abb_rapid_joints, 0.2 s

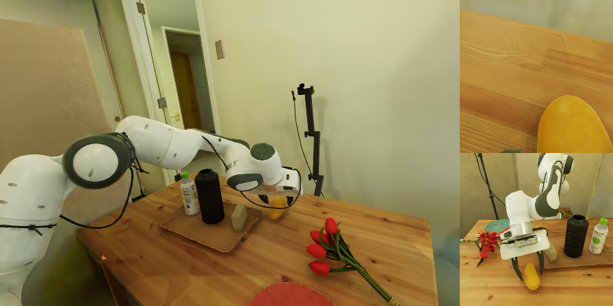R joints -1 32 -20 -92 52 145 -24, 771 -202 49, 54 16 -82, 28 -96 -1, 78. Camera 79 -544 502, 75 60 -28, 59 -80 -13
MoveAbsJ [-1.2,32.4,-19.7,-91.6,52.2,144.9,-24.1], vmax, fine, tool0;
g_MoveTo 78.4;

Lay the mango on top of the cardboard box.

MoveAbsJ [-2.0,34.0,-18.4,-91.6,54.1,146.6,-26.2], vmax, fine, tool0;
g_MoveTo 79.7;
